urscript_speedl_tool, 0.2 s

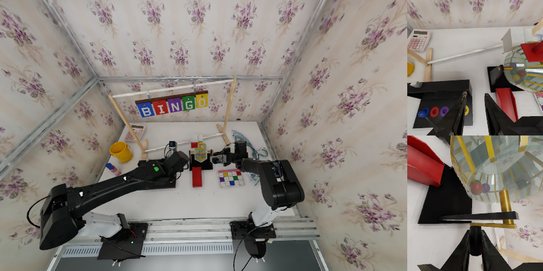R 81 710 439, -73 50 48, -6 -73 68, 18. L -145 614 351, -5 65 76, 100 4 3, 32. Camera 791, 1 77 64, 100 -1 0

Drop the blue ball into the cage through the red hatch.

speedl(in_tool([0.000, 0.000, 0.000, 0.00, 0.00, 0.00]), a=5) # right
rq_move(220) # right
speedl(in_tool([-0.033, -0.071, 0.003, -0.01, -0.10, -0.04]), a=5) # left
rq_move(169) # left
